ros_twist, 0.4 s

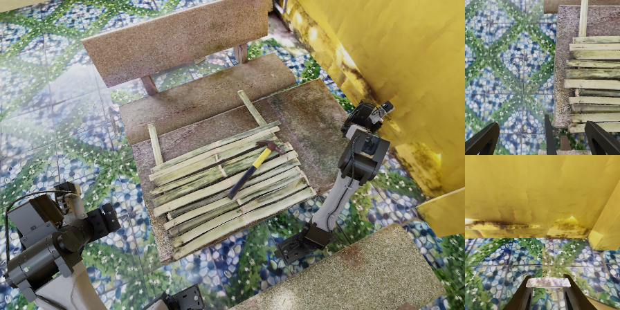R 299 -786 78, -2 -92 -39, -100 2 1, 33. L 276 306 304, 49 0 -87, 1 -100 1, 92. Camera 17 31 927, 41 -18 -89, -41 -91 0

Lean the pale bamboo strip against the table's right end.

right_twist: {linear: {x: 0.000, y: 0.000, z: -0.007}, angular: {x: 0.01, y: 0.00, z: 0.00}}
right_gripper: {position: 0.000}
left_twist: {linear: {x: 0.000, y: 0.000, z: 0.000}, angular: {x: 0.00, y: 0.00, z: 0.00}}
left_gripper: {position: 0.092}
